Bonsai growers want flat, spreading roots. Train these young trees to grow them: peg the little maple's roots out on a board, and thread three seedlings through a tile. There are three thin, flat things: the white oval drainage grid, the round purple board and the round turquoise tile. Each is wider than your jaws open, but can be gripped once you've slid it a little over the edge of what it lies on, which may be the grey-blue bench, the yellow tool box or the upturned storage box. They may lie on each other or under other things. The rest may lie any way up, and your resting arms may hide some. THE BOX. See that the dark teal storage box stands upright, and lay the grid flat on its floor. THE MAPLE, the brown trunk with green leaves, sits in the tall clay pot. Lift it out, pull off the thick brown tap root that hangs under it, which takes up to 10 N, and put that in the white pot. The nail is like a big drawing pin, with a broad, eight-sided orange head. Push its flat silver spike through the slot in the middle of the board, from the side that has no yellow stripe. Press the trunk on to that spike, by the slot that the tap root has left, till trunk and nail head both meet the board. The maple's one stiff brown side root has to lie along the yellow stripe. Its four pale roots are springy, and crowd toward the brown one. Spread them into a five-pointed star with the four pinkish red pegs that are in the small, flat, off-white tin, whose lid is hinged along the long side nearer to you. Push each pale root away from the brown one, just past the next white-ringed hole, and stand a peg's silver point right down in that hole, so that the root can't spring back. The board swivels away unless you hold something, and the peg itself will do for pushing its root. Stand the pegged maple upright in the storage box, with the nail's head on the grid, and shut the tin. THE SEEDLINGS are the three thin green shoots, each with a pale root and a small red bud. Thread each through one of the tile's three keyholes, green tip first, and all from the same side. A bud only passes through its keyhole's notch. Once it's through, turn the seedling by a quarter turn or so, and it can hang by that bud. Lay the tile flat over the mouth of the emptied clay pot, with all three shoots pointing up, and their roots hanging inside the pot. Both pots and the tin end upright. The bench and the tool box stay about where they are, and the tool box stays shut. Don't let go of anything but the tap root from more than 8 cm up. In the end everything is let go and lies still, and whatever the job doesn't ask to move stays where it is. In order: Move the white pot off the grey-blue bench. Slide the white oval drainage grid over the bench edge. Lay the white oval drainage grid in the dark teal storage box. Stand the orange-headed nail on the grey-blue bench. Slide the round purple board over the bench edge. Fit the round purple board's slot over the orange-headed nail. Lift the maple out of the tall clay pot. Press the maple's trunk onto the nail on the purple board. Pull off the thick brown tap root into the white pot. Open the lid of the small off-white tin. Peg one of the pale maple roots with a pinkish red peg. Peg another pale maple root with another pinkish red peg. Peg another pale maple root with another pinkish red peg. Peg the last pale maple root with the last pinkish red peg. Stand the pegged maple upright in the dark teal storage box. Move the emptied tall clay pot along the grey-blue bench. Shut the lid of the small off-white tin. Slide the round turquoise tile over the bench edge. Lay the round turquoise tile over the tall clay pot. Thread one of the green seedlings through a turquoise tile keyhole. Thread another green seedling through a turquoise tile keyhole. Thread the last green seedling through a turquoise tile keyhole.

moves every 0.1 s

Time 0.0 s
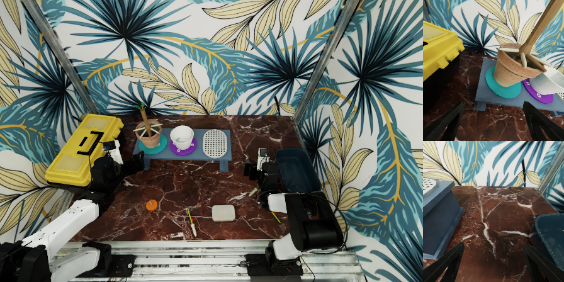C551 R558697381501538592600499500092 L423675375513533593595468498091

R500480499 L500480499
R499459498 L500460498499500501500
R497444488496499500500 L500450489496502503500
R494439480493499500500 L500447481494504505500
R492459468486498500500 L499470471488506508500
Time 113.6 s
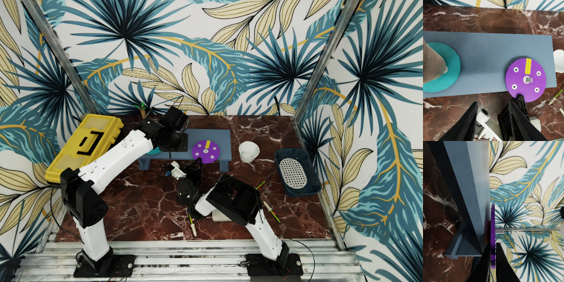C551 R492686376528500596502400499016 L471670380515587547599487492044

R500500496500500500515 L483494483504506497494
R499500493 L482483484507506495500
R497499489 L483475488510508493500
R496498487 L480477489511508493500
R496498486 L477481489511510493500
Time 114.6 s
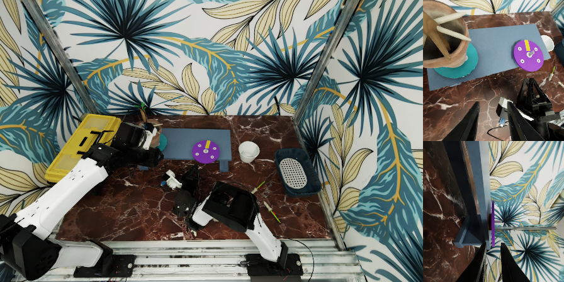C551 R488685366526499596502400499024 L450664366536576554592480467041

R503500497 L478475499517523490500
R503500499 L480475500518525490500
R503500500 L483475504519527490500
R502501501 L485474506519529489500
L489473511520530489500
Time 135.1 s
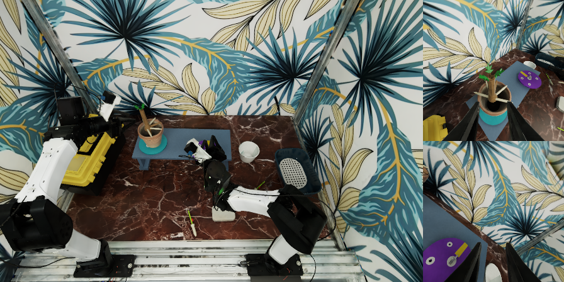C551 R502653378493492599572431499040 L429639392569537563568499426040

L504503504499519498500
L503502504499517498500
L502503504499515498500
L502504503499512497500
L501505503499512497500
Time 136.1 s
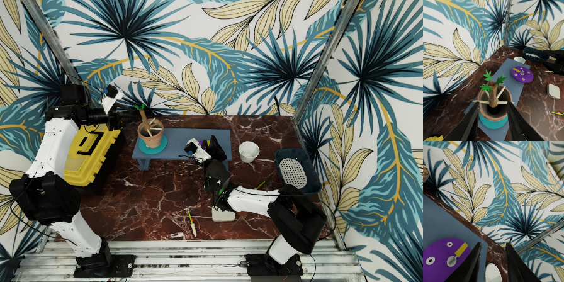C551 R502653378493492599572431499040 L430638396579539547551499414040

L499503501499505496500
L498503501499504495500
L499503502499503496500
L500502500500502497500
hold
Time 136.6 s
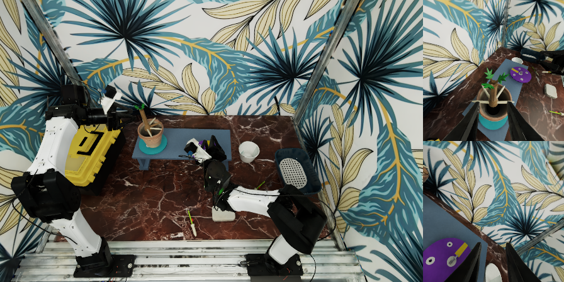C551 R502653378493492599572431499040 L430639396582537544549497413040

hold
hold
hold
hold
hold
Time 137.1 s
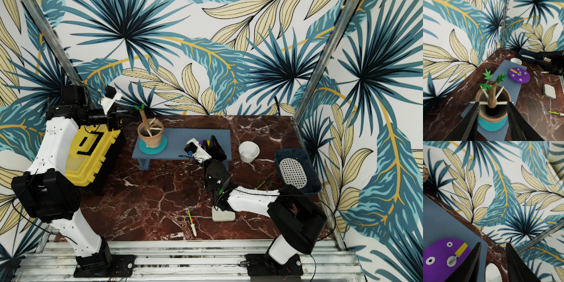C551 R502653378493492599572431499040 L430639396583536544548496412040

hold
hold
hold
hold
L505502504
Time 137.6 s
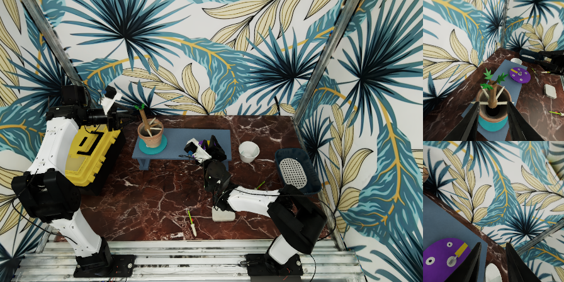C551 R502653378493492599572431499040 L430639396583535544548497412040

L510505508
L509504507
L511505509
L513506509500500502500
L514508510
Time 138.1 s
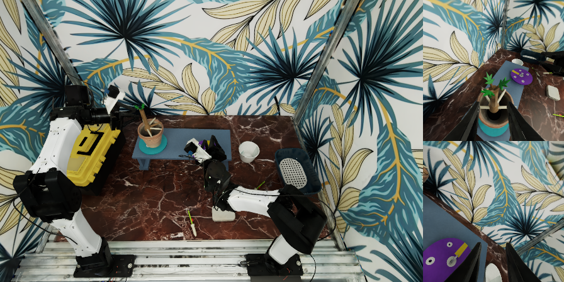C551 R502653378493492599572431499040 L433639398583535544548499412040

L510509508
L508510509
L507512509498498501500
L510512510497499501500
L511513510497499500500
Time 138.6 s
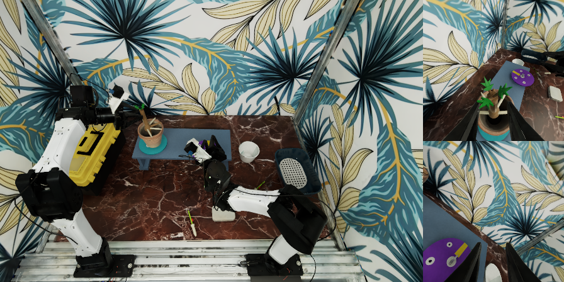C551 R502653378493492599572431499040 L435641399583535544548499412040

L511510510
L507509508
L505508507
L503508506
L503508505
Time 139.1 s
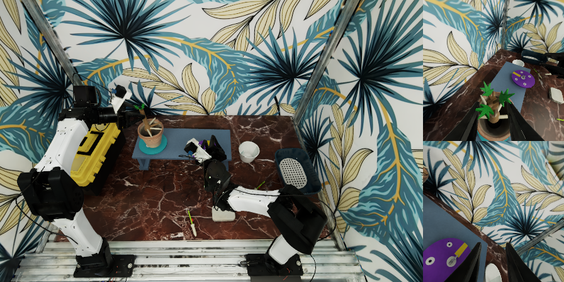C551 R502653378493492599572431499040 L437641400583534545548499412040

L503508505
L503508505
L503508504
L502505503
L501502502
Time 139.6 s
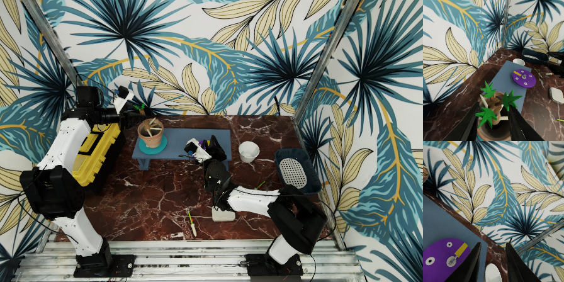C551 R502653378493492599572431499040 L438643401582536544548498412040

hold
hold
hold
R497499500499495504500 L501499500501500500460
R495498500498489509500 L500499500501500500460
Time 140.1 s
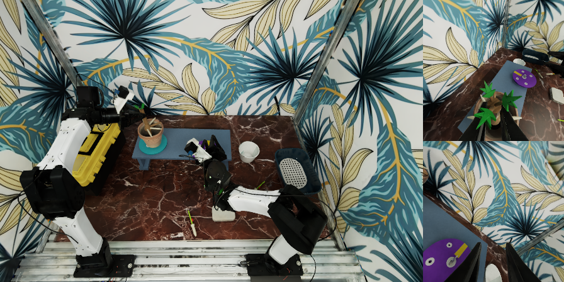C551 R502652378492492599573432500040 L438643402582536545549498413016

R492499499497484513500 L500489499500500500482
R488503499495481514500 L500479499500500500486
R484510497494479513500 L501468498500500500486
R482517497492478512500 L501461496500501500486
R482519496491478512500 L502462493
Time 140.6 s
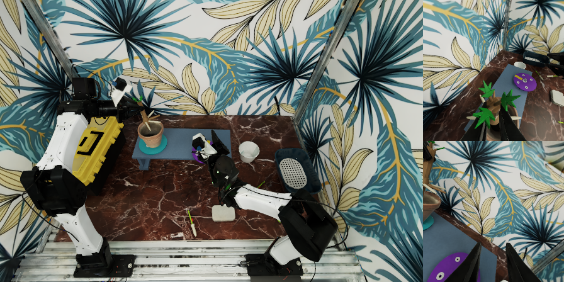C551 R501646379475488596584448515040 L438633403582535546549501413015

R482519495491477512500 L502466492497501500490
R482518495491477513500 L514472488493502495490
R483518494491477513500 L525475485490503491490
R485518494492483509500 L523484486490503491490
R488517493494488505500 L526483486491504489490
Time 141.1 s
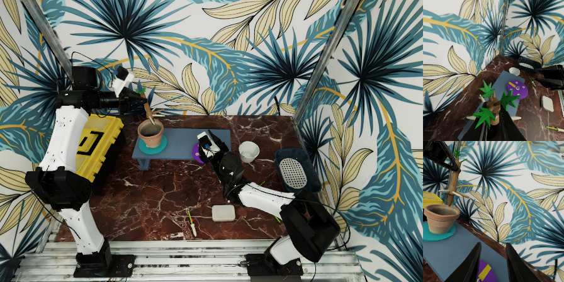C551 R497647379457488589585462536040 L444625402584534542547493412015

R491516494495493502500 L528479486493504487490
R495517496496495500500 L533478485494505485490
R497517497496497500500 L538476482495505483490
R498517497496498499500 L537471480498505482490
R499514498497499499500 L535466480500504482490
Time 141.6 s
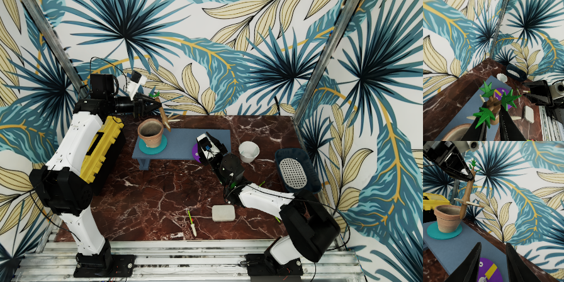C551 R495649378453489588584464541040 L458628399590526534541470414015

R498509500 L534468481502504482490
R498506500 L535472482502504482490
R499504501 L533479483502504482490
R499505501 L528481486503503483490
R499504500 L521479488504502485490
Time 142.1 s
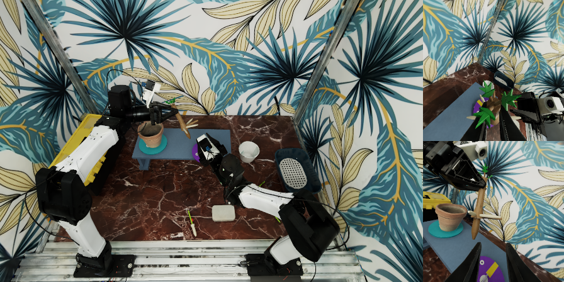C551 R495650378453490587584465541040 L473633395595512528530455416015

R499503500 L514476490506501488490
L510474491508500490490
L507477492508499492490
L505481492506499493490
L503483493506499494490
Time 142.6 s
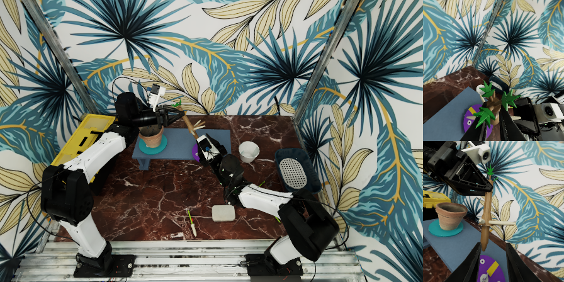C551 R495651378453491588584465542040 L478634393596504526525451416015

L502483493506499494490
L503484494506499495490
L504486494505499495490
L503486495505499496490
L500487496505499497490
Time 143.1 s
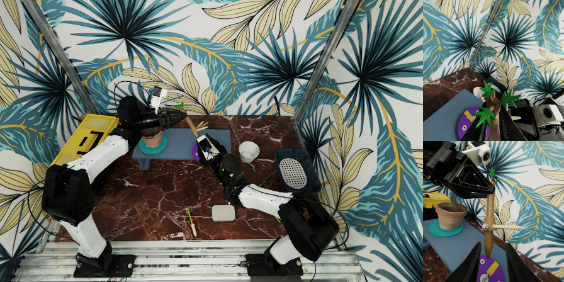C551 R495651378453491588584465542040 L481634392597500525522451416015

L498487497505498498490
L497487498504498498490
L497488498504498499490
L497488498504498499490
L497489498504498499490
